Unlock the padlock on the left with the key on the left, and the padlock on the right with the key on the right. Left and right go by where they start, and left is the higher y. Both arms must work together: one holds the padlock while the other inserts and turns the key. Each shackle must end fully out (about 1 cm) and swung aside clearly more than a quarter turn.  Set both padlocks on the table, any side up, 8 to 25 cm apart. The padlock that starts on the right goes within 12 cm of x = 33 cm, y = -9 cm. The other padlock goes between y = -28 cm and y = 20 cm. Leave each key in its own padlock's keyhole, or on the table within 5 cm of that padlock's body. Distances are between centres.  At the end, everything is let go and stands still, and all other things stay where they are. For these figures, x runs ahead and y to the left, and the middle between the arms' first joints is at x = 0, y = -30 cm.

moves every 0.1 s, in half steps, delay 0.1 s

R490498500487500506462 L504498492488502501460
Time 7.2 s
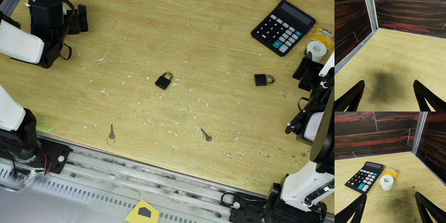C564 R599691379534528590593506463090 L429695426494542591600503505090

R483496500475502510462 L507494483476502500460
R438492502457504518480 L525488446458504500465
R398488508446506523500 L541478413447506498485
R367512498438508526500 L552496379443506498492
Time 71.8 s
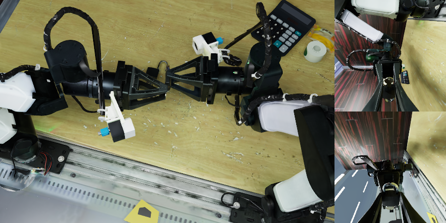C564 R500665350400501505501600497032 L499664342599505490495600500020

L501494512503494498490
R502502499500498493490 L500498507503494505490
R502502499500498486490 L501502504504494512490
R502500499500498476490 L502500503506496523490
R500502497499498467490 L502500503506496533490
R500514497494498460490 L501512502504498541490
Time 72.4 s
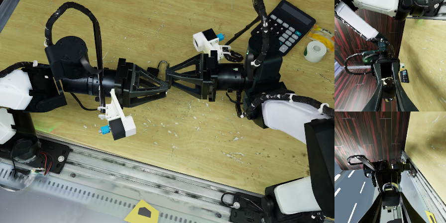C564 R500662351400507505507600499032 L499662342599509491491600501020

R501530494488500455490 L498526494502500548490
R500540490487500453490 L498536490501504550490
R499540484487500453490 L496536483501506550490
R497536482488498455490 L495534482500508546490
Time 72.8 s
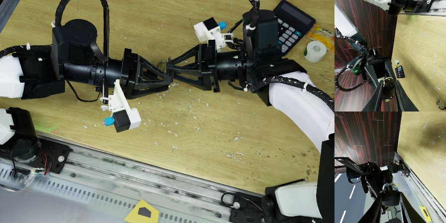C564 R501661352403524506524597499032 L500660344596527495473596502020

R497534482489498459490 L493530483501508540490
R497530482489496471490 L493528483501508529490
R497528482491496480490 L493524483501506519490
R497522485491496487490 L492520486501506512515
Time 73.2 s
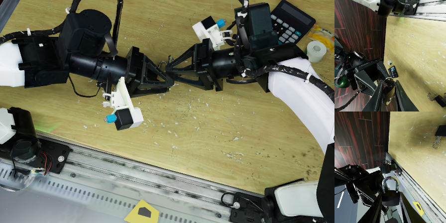C564 R501663352408539506539592498032 L500662344591542493458591503020

R498518490490498490490 L493514490501504509515
R499514491491498491490 L494512492503502508513
R498510497495500493490 L499502484501508502500
R497508500495500493490 L501498480500510500500
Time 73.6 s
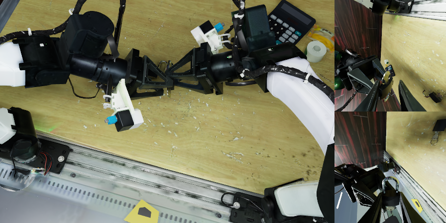C564 R501664350409541504541591497032 L499665345589546495454589502034

R497508500495500493490 L501496480500510500500
R497508500495500493490 L477488484494506495500
R497508500495500493490 L453478489488502489500
R498508501495500489490 L450466505481500497485
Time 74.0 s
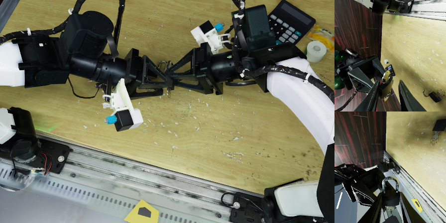C564 R501664350409541504541591496032 L498664345589545496455589501034

R497508500495498486490 L461460515475500506485
R502510506499502481490 L498470521463502516473
R506512508500504478490 L523470526455502519481
R507514507500504478490 L538494520462508519495
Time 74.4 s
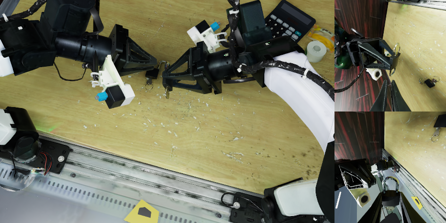C564 R500664349411545501545589496032 L494656356589546504455588489003

R509514509500504478490 L542514512471512518500
R509516509499504481490 L536526489481516508500
R507516510500504486490 L536530475487518502500
R507516510500504490490 L528524466491518497500
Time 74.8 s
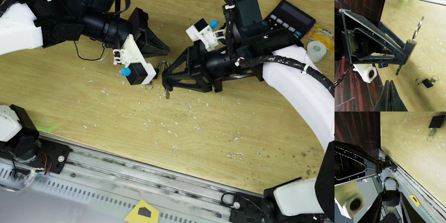C564 R500664349414551500550586496032 L500661364583556501446581477000

R507514510501504492490 L527518462493518493500
R505510511503504493490 L520512462493516493500
R505510511501504494490 L514508461493516493500
R505510511501504494490 L511504463494516495500
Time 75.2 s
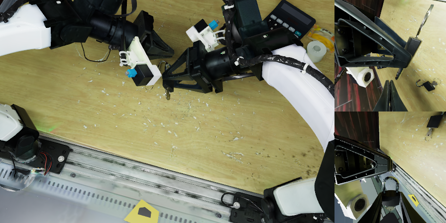C564 R500664348414552500552586495032 L502663365583556500446581477000

R505510511501504494490 L510504462492516496500
R505510511501504494490 L507506461492516496500
R505510511501504494490 L507506461492516496500
R505510511501504494490 L507506461492516496500
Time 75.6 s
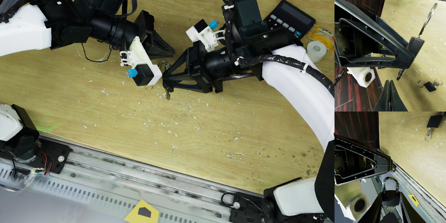C564 R500664349414552500552585495032 L502663365583555501447581477000

R505508511501504494490 L507506461492516496500
R503504508 L507504461493516497500
R502500506 L506506459492516499500
R501498504 L507504461492516499500
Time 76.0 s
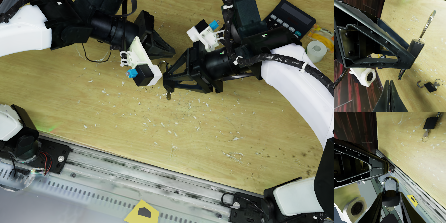C564 R500666349416554501554584495032 L502663365584555501447581477000

R501498504 L506504459492516499500
R502498503 L506504459492516499500
R502498503 L507504461492516499500
R502498503 L507504461492516499500
R501498504 L506504459492516499500
R501498504 L506504459492516499500
R501498504 L506504459492516499500
R501498504 L506504459492516499500
R501498504 L506504459492516499500
L505504465492514499500
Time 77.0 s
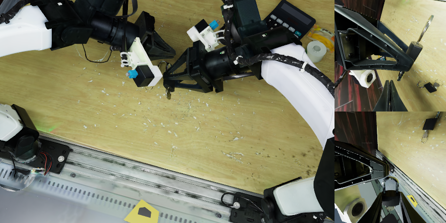C564 R500666350416554501554584495032 L503663364584555499447581477000

L502506474493510497500
L499506484494508499500
L499506488497506500500
L501500492
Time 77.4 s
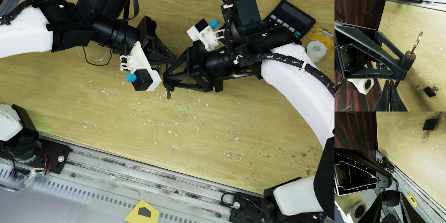C564 R500666350416554501554584495032 L503664361584554495446581477000

L500500493
L500500493
L491506494
L484512494
L474518494
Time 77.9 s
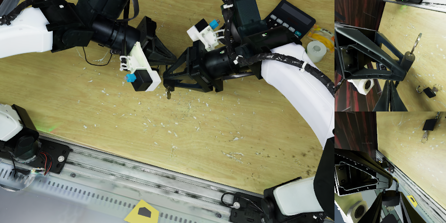C564 R500666350416554501554584495032 L503664360584555494446581477000

L469514495
L472510498504504495500
L476514497504504495500
L494518495504504495500
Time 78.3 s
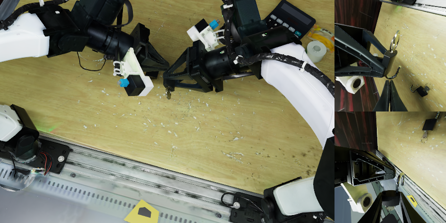C564 R500666350416554501554584495032 L499669360582556493444579475000

L507520495504504492500
L522510497506504491500
L533506499504504492500
L532500500504502495500
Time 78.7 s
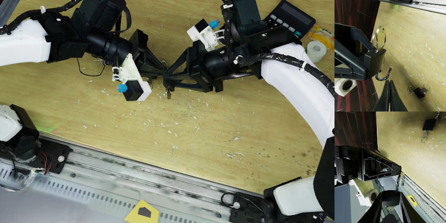C564 R500666350416554501554584495032 L499673359583555492444580476000

L521496502
L487480509505498494500
L459472511505498494500
L434456478513510491500
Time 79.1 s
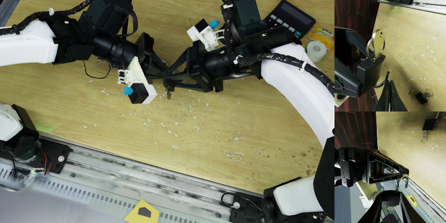C564 R500666350416554501554584495032 L501674359583555492445580476000

L414450443519524489500
R486520515501508477490 L430464393519532489500
R472542529500516454490 L452486365517534493500
R446566552499522440490 L476510351515532497500
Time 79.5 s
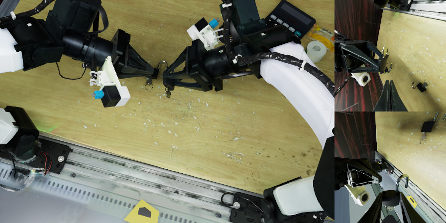C564 R499666351418558503558582495032 L490664351587548491451586489000

R434588566497526436490 L488518357516526499500
R435602577495530437490 L497518390518516497536
R436602583498530441490 L502510416518508495536
R438596582500530444490 L511502456518502490523
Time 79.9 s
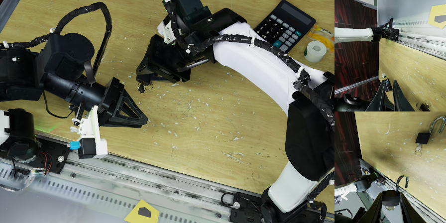C564 R485677361438578507578562491032 L488667323583549474451587508024

R438590580502528447490 L512496482517500486500
R444596571501526446490 L512490504512496486500
R449604563498526445490 L510486508509496489500
R464614550498524445490 L507484507508498490500
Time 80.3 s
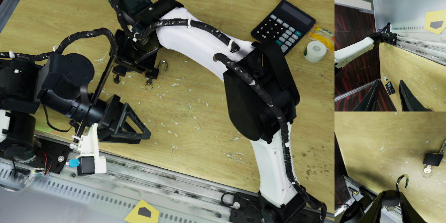C564 R469691375458590513589544484032 L488669318583550474453587514036

R477622538497522446490 L506486505506498491500
R504608517495518457490 L506486505506500491500
R519588503495512469490 L505486504506500491500
R533558494496510476490 L507486503506500491500
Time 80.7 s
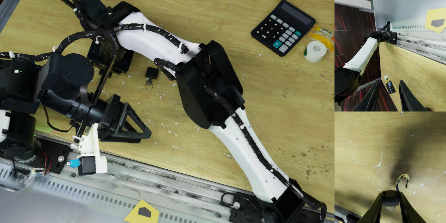C564 R460708382476596515594527478032 L488669319583549475453587514036

R527536496499506484490 L507484503503500491500
R524530496500506486490 L505486504503500491500
R523530494498504487490 L505486504504500492500
R521530492498504487490 L506486501504500492500
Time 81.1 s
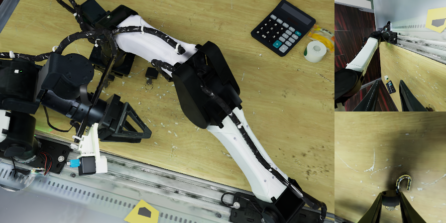C564 R461710382479596515594525476032 L488668319584549475453587515036

R521530492498504487490 L506486501504500492500
R521530492498504487490 L505486504504500492500
R521530492498502487490 L505486504504500492500
R520530491498502487490 L505486504504500492500
R520530491496502488490 L506486501504500492500
R522530490496502488490 L506486501504500492500
R522530490495502486490 L505486504504500492500
R522532490495502486490 L504488502504500492500
R522530490495502486490 L504488502503500493500
R522530490496502488490 L504488502503500493500
R520526491496502488490 L504488502503500493500
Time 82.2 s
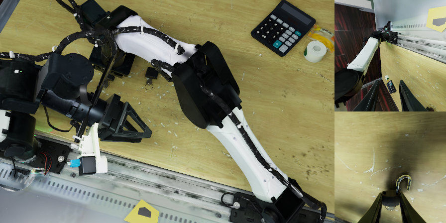C564 R461711382479596516594525476032 L489668319584549476454587515036

R520526491496502488490 L504488502503500493500
R522526490496502488490 L504490502503500493500
R522526490496502488490 L504488502503500493500
R522526490496502488490 L504490502503500493500
R522526490496502488490 L503490500503500493500
R522526490496502488490 L503490500503500493500
R520524491496502488490 L504490502503500493500
R517520493498502490490 L502492503504500495500
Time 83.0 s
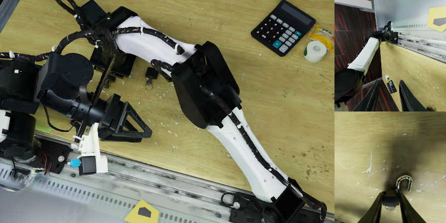C564 R462712382481597515594523475032 L489668319584548476454588515036

R511514495497502492490 L502492503504500495500
R510514493498502494490 L501492502
R510514493498502494490 L503492500
R510504493498502494490 L501492502
R510496493498500494490 L502492503
R510496493498500494490 L502492503
R510498493498500494490 L502492503
R510496493498500494525 L501492502
R510498493498500494525 L503492500
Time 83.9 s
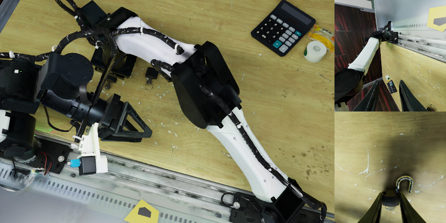C564 R463712382481597515594522475033 L489668319584548476454588516036

R510496493498500494522 L503492500
R507496495 L502492503
R507496495 L502492503
R507496495 L502492503
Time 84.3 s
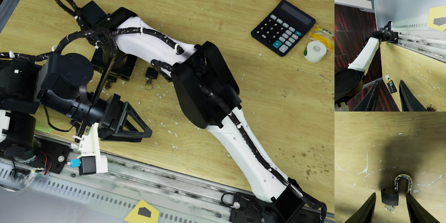C564 R463712382482597515594521475056 L489668319584548476454588516036

R507490495 L501492502
R507486495 L503492500
R503466498 L503492500
R500448500 L502492503
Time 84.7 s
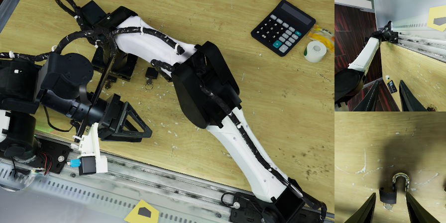C564 R464712381484598514595520474056 L489668319584548476454588516036

R498416501510500508500 L502492503
R502396499515500514500 L501492502
R505418494512500511500 L503492500
R497424500514500512500 L503492500
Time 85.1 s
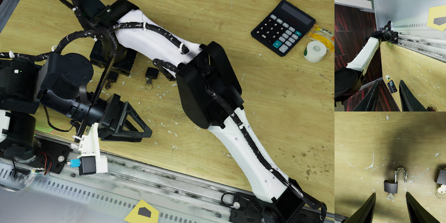C564 R464704381482597516594521475056 L489668319584548476454588516036

R493444505512500511500 L502492503
R496468501507500507500 L502492503
R497478500505500504500 L501492502
R496474501506500505500 L503492500
